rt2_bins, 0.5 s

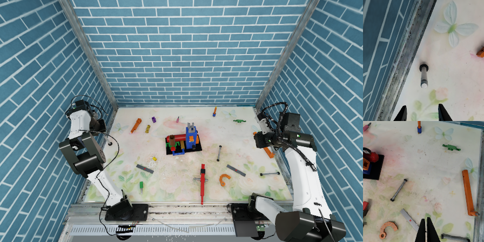R 275 -323 257, 60 14 -79, 23 -97 0, 0. L 384 513 150, 24 11 -96, 41 -91 0, 36. Camera -123 35 861, 64 0 -77, 0 -100 -1

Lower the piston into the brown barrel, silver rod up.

0 128 128 128 128 128 128 255 134 130 107 126 129 129 157
